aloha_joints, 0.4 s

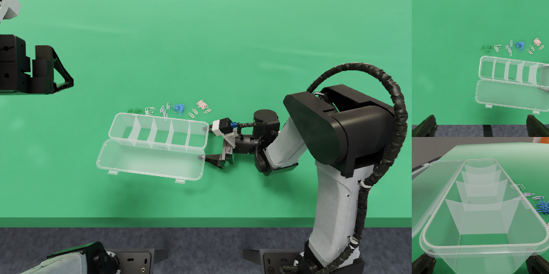R joints 14 129 38 64 -66 -25, 320 8 24, 13 97 -19, 99 -13 -1, 93. L joints 13 78 99 -83 7 10, 282 274 322, 49 -1 -87, 1 -100 2, 93. Camera 54 7 568, 46 -1 -89, 0 -100 1
[0.219, 1.357, 1.728, -1.447, 0.117, 0.182, 1.00, 0.240, 2.259, 0.662, 1.115, -1.155, -0.430, 0.99]

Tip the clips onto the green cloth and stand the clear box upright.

[0.219, 1.357, 1.728, -1.447, 0.117, 0.182, 1.00, 0.118, 1.848, 0.537, 0.658, -1.009, -0.542, 1.00]
